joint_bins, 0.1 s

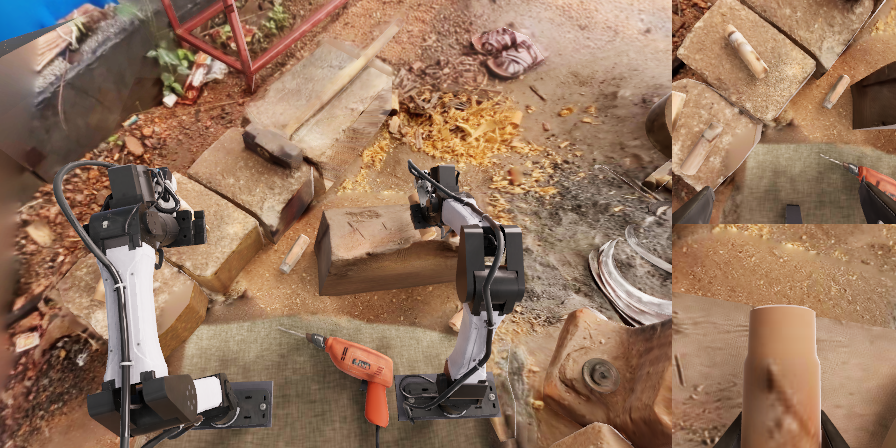R joints -2 117 75 -24 -6 -12, 459 -249 329, 40 9 -91, 19 -98 -2, 40. L joints 12 80 90 -73 4 7, 311 303 583, 46 2 -89, 6 -100 1, 90. Camera -87 -8 1310, 48 -1 -88, -4 -100 -1

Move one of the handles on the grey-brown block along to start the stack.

140 130 130 127 134 142 0 128 139 122 144 123 119 231
